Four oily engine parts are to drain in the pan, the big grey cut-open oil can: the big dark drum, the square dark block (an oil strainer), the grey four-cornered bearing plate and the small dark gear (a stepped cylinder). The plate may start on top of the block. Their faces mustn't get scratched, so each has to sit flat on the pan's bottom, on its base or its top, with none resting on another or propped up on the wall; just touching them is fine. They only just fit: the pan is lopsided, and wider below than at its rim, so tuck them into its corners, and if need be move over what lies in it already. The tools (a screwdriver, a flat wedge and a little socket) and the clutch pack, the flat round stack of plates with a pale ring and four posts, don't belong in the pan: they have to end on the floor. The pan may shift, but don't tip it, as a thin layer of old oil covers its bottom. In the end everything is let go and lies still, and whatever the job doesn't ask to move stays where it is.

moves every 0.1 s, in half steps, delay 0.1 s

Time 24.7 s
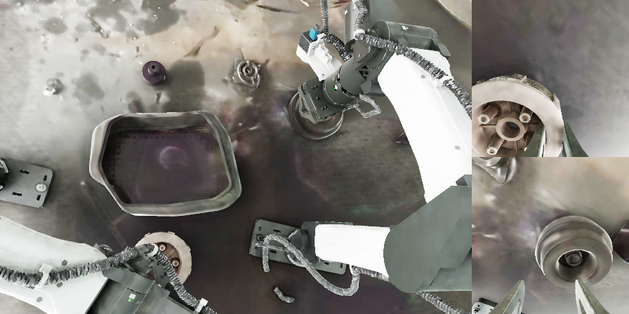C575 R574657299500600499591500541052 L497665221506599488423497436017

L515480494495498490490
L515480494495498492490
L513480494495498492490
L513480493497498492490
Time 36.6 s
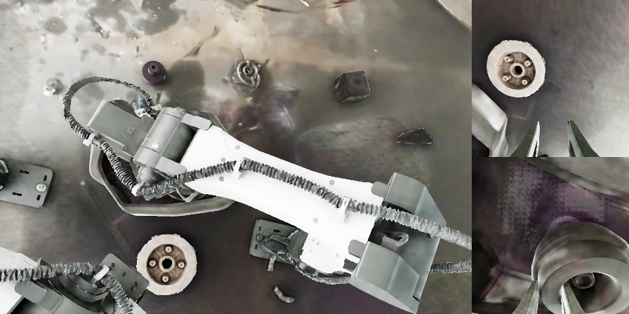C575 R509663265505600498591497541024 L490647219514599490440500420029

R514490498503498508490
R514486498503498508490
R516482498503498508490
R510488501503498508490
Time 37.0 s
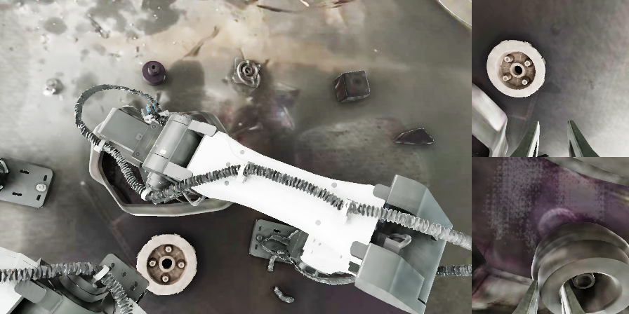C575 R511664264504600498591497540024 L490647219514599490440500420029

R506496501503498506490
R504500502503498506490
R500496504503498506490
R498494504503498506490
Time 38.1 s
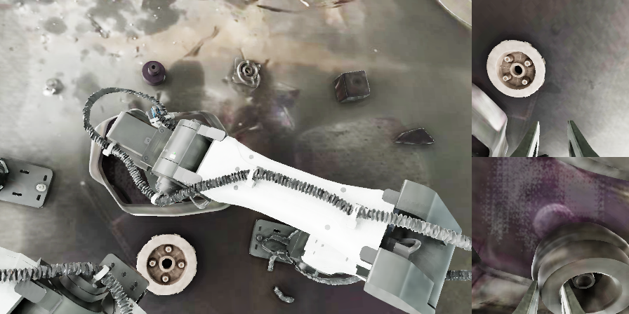C575 R512665264502600499591498541024 L490647219514599490440500420029

R498494504
R500494502
R500494500
R502496498
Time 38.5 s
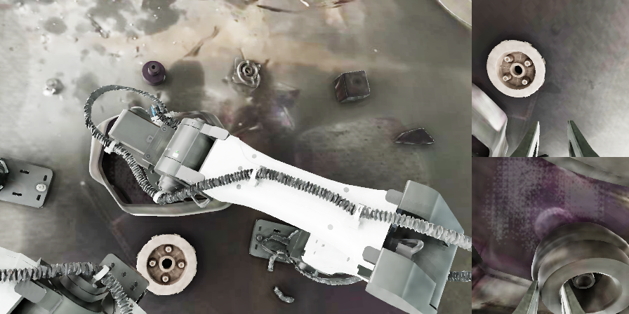C575 R512665265501600499591499541024 L490647219514599490440500420029

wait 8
R502504498
R502506498
R502506498498500500514
R500506498498500500514
R498504500500500500512
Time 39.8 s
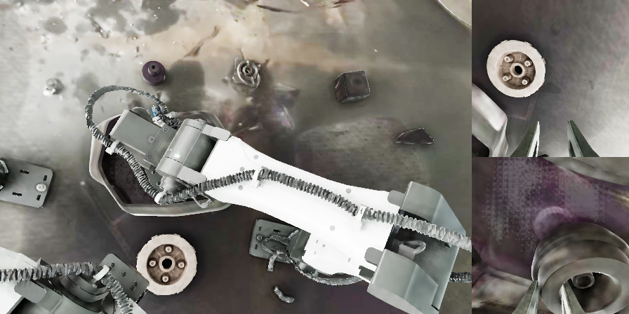C575 R512664265500600500591500541036 L490647219514599490440500420029

R500508498
R500512498
R500514496
R500514496
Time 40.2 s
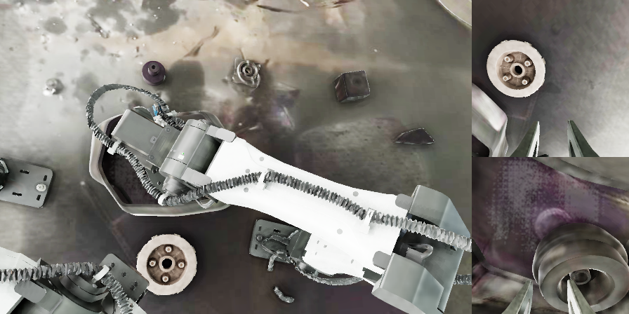C575 R512663265500600501591499541036 L490647219514599490440500420029

R500514496
R500514496
R500514496
R502484496500500500500
R506454497506500501500
R530438501513500507500
R549428507521500510500
R567434507523500510500
R563466503516500500500
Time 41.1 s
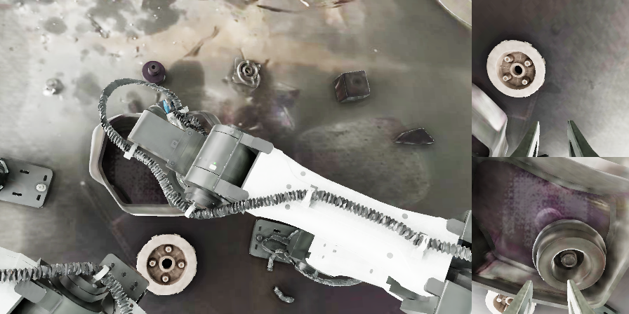C575 R516651266490599512591504541036 L490647219514599490440500420029

R575490504513500494500 L507494511500494498500
R579500507515498494500 L512486521500488498500
R594498510518498500500 L517480530500482496500
R571494508516498500500 L515482529502482496500
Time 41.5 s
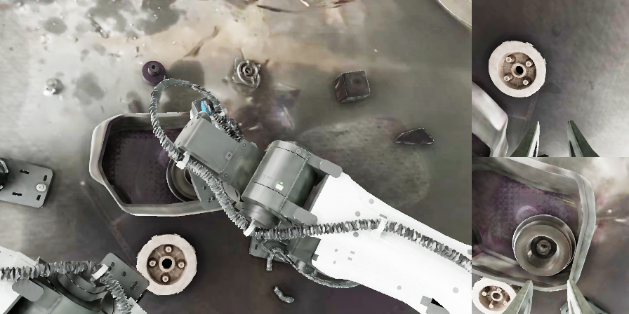C575 R530647267487596523592503539036 L492645220516598489443501418029

R567494509518496502500 L517492540504478498500
R570498510518494500500 L520500550504474500500
R584498513520496502500 L525502562506468497500
R564494511516494502500 L518502552504472500500
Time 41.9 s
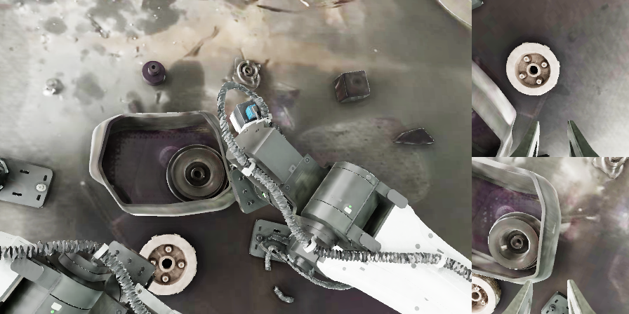C575 R543645269484592535593502537036 L496643227520598492454502411029

R561494507516490500500 L516504551504474498506
R563496507516488500500 L518510552504472500506
R573498506517488504500 L521512562506468499500
R546500499511484505500 L514516551506474501500
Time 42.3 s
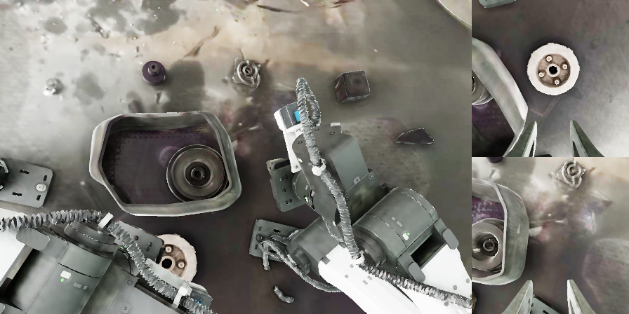C575 R558642272487587548596498530036 L499642234523597496466504406034

R536496500513476509500 L514516551506474499500
R532496502513470511500 L516516555506472499500
R549492507520474514500 L523516562506466497500
R519488506520464514500 L518518550504472498500
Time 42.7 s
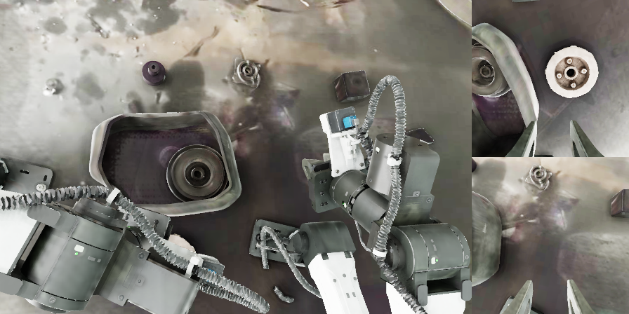C575 R571642272491585553598497521036 L502642240525597500478506403034

R505486511526452515500 L522518552504472498506
R510484521530450517500 L526518557504468496506
R527482525532462519500 L531518563504466496500
R527488529536462514500 L538520570505460493500
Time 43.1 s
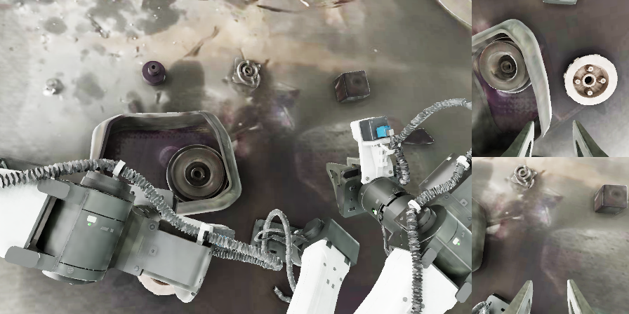C575 R582643271483581556596501527036 L506641249527596506495507400040

R524494532537462510500 L543520578505456493500
R513490529533470506500 L537522560506464495500
R503500526527478505500 L541524564506462495505
R494508523523484504500 L548520567505460493505
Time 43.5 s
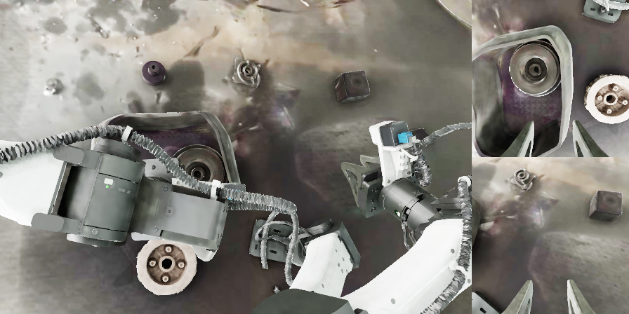C575 R585645272475577558592501538036 L510642258528595513514509401043

R494508521519490506500 L543516560503466494500
R496502521517494506500 L548510567505462491500
R498492522519496506500 L552510569505458489500
R496490523517498506500 L547510559505466491500
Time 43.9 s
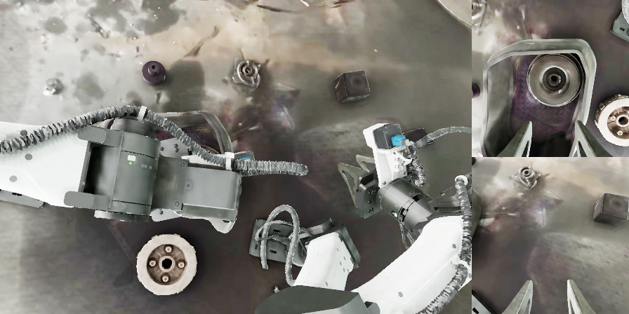C575 R585647273474577559591499541036 L514643266528594518530510405044

R494490521517498508500 L548514567505462491506
R494490521515498508500 L548512573505458491506
R492492519515498510500 L543512562505464491500
R492492519515498510500 L546512569505462491500
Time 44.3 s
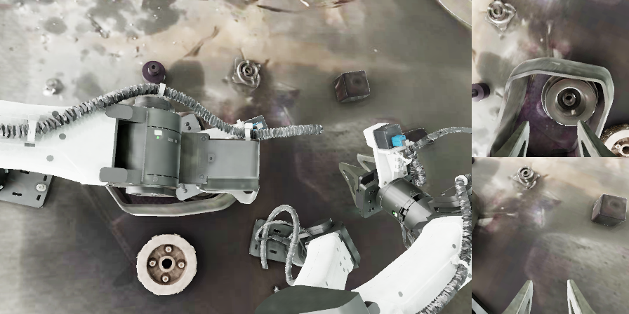C575 R585647273475577559591498541036 L520643276528593525547509412049

R492492519515498510500 L546514573505458491500
R494490519515500510500 L541514566505464493500
R494490519515500510500 L542516572505460493506
R494490517513500509500 L543518576505458493506
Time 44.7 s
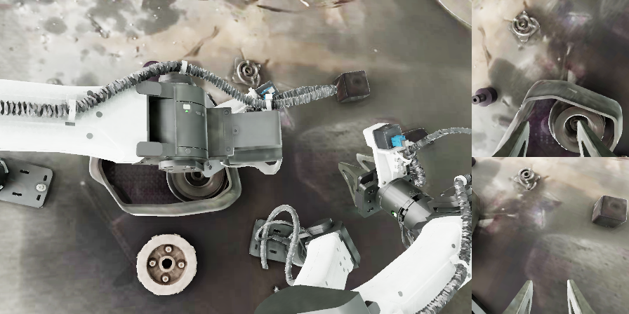C575 R585647273474575560591499541036 L525643284526592530561508422052

R496490517513498507500 L537516564506464495500
R496492515511498507500 L536520572506460495500
R496492515511498507500 L537520576506456495500
R496492515511500507500 L530520567506464497500
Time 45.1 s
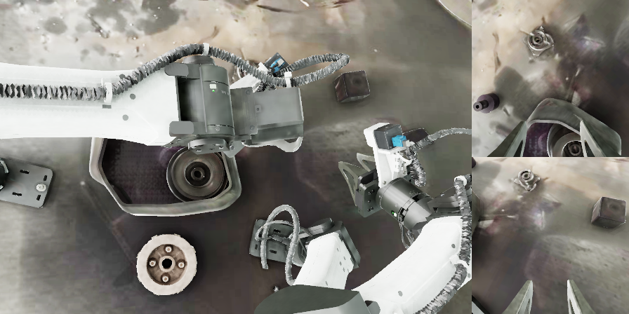C575 R585647273474575561591498541036 L533642294525589537577505436055

R496492515511500507500 L526524574506460499506
R496492515511500507500 L523526578506456499506
R494492515511500509500 L521526566504464502500
R494492515511500509500 L518532572504460504500
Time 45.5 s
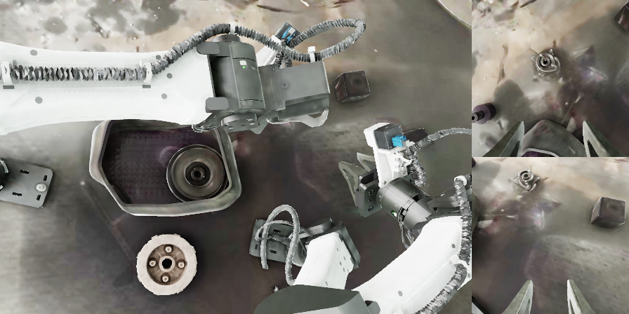C575 R585647274474575561591498541036 L538641303523588542586501449060

R495492513509500507500 L517534577504456504500
R495492511509498505500 L513534565503464506500
R495494511507498505500 L510550569503458506505
R495494511507500505500 L506562572503454506505
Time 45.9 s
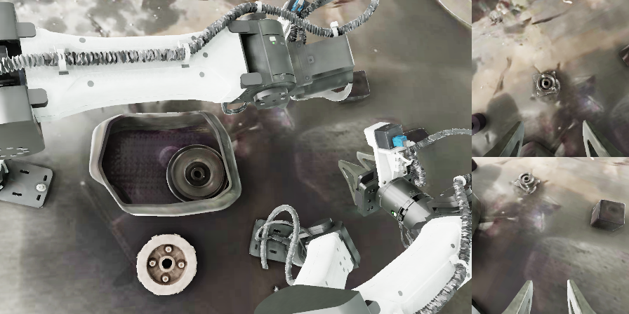C575 R585646274474574562591498541036 L543641311519586546594498465062

R497494510507500505500 L504560558503462508500
R497494510507500505500 L498578551503474510500
R495494511507500507500 L490584539501486512500
R495494511507500507500 L494588537501492512500
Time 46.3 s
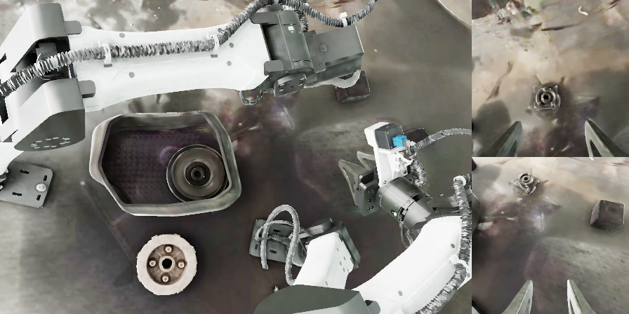C575 R585646274474574562591498541036 L546647318514586549598497478064

R495494509507500507500 L493584531501494512500
R495494509507500507500 L493588525501496512500
R495494509507498507500 L492586519501496512500
R495494509507500507500 L492582517501496510500
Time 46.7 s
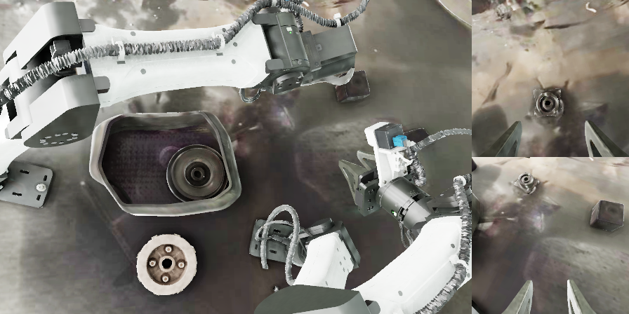C575 R585646274474574562591498541036 L546652319512586549598498479064

R495494509507500507500 L492580519503498510500
R495494509507500505500 L492576517503498510500
R495494509507500505500 L492566517503498510500
R495494509507500505500 L492564517503496510500
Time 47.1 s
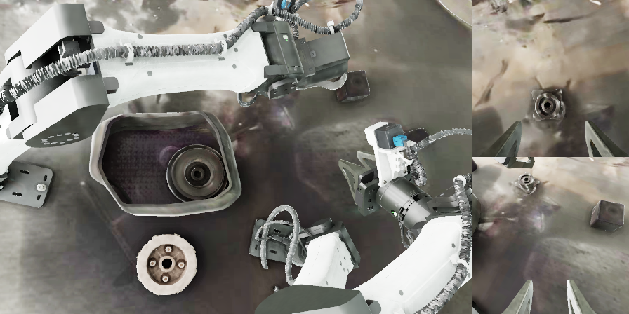C575 R585646274474574562591498541036 L547656319513586549598497479064

R495494509505500508500 L490566517501496510500
R495494509505500508500 L486574516501498512500
R497494508505500506500 L484574516502498514500
R497496506505500506500 L484568516501498512500
